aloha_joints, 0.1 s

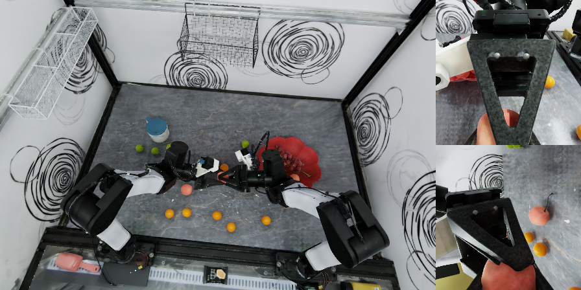R joints 29 95 35 29 -58 65, 245 -7 130, -1 96 -28, -3 -28 -96, 36. L joints -29 97 35 34 58 25, 251 4 124, 0 -97 -26, -100 0 0, 37. Camera -38 4 896, 48 3 -88, 9 -100 2
[-0.505, 1.702, 0.615, 0.586, 1.012, 0.436, 0.41, 0.510, 1.659, 0.616, 0.505, -1.004, 1.128, 0.40]

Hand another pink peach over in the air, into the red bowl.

[-0.506, 1.700, 0.614, 0.577, 1.009, 0.437, 0.29, 0.513, 1.679, 0.612, 0.558, -0.991, 1.154, 0.24]
